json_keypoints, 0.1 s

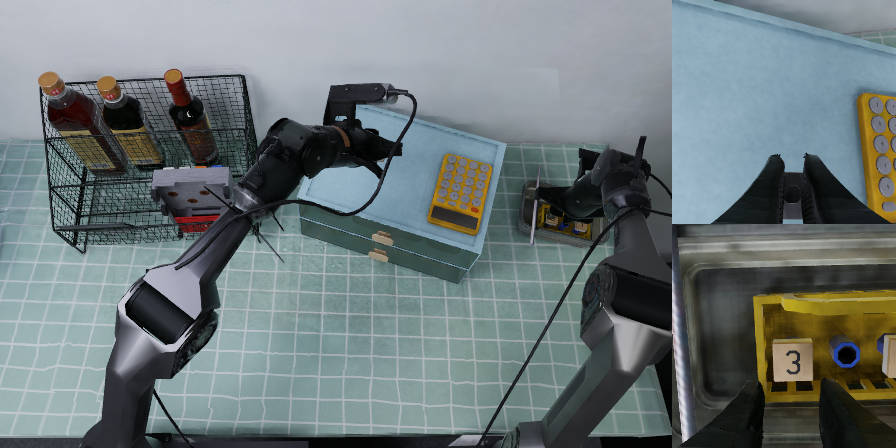R 432 -441 73, 15 -2 -99, -27 -96 -2, 23. L 459 -71 255, 48 -51 -71, -31 -86 40, 6. Camera -1 1 937, 43 -1 -90, 0 -100 1
{"right": {"points": [413.8, -438.8, 191.8, 437.5, -420.2, 73.6, 425.8, -462.1, 72.7]}, "left": {"points": [402.0, -10.1, 341.1, 455.3, -82.7, 260.7, 463.6, -60.0, 250.0]}}

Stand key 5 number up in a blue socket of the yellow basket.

{"right": {"points": [408.8, -427.7, 227.8, 440.0, -402.0, 112.8, 427.4, -443.1, 108.3]}, "left": {"points": [404.1, -5.0, 356.3, 455.9, -82.4, 279.8, 461.7, -64.7, 268.9]}}
